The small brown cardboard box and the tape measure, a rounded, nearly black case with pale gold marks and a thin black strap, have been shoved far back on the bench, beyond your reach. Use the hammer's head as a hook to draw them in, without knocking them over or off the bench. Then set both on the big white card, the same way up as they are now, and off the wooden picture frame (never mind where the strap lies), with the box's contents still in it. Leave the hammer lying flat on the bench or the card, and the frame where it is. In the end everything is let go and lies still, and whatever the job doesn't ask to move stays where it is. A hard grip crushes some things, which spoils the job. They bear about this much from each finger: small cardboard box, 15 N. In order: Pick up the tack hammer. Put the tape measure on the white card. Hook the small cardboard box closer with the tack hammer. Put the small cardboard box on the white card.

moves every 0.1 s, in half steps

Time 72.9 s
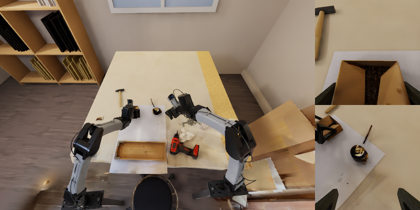C551 R521680388452567556576500565092 L448705407501554584600501498091

L490358491517504490500
L484362470508510492500
L482390445497516497500
L479422439491520500500
L477442434487522501500
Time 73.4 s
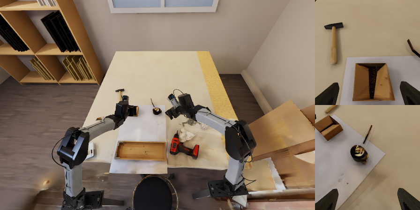C551 R521680388452567556576500565092 L445687399505554584600499494091

L476448432484524503500
L479448433486524502500
L489448455494520501500
L492454462496518500500
L491466460494516501500
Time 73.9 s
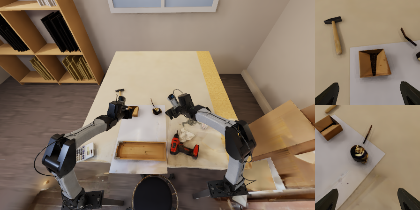C551 R521680388452567556576500565092 L441681388511562578599500485091

L487470460492514501500
L487466466496514500500
L490464472498512501500
L490470474498512501500
L491474475498512501500
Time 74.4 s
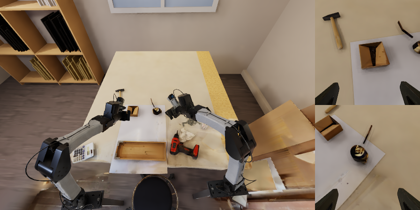C551 R521680388452567556576500565092 L440679383514565575598501481091

L491474475497510499500
L489474476497510499500
L490472478497510499500
L493476484499508498500
L495478489502508499500
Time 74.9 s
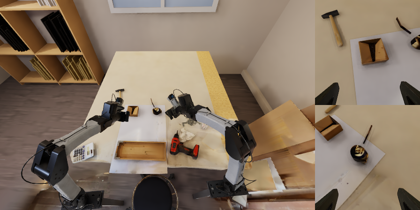C551 R521680388452567556576500565092 L439678381515567573598501479091

L496480491502506499500
L496480491502506499500
L496478491501506497500
L497482493
L498490495
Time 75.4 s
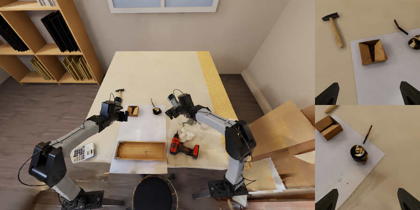C551 R521680388452567556576500565092 L438675380517566573597501477091

hold
L499504498
hold
hold
hold
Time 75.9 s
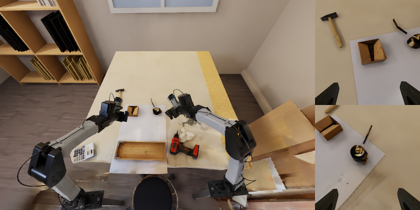C551 R521680388452567556576500565092 L438675379518566572597500475091

hold
hold
hold
hold
hold
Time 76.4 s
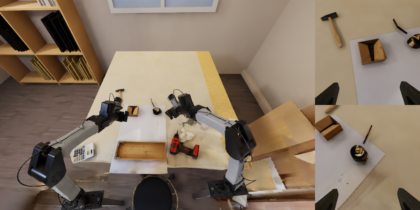C551 R521680388452567556576500565092 L438675379518567572597500476091

hold
hold
hold
hold
hold
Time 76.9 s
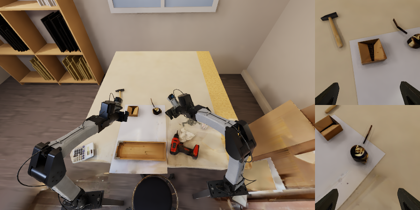C551 R521680388452567556576500565092 L438675379518567572597500476091

done
